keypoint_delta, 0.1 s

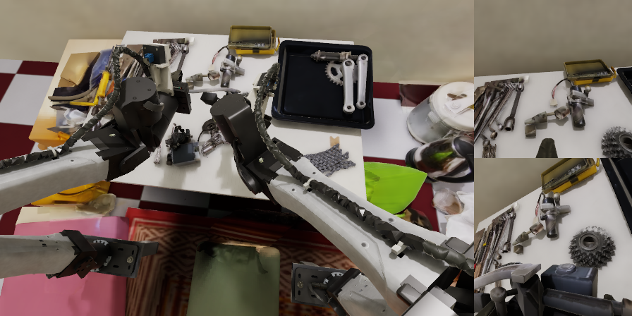R -21 453 286, -12 51 85, 85 50 -18, 77. L -161 411 350, 17 25 95, 98 3 -18, 0. Camera 618, -6 94 32, 100 6 0

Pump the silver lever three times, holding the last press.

R505510498542532491477484502 L503477495502493501493494502
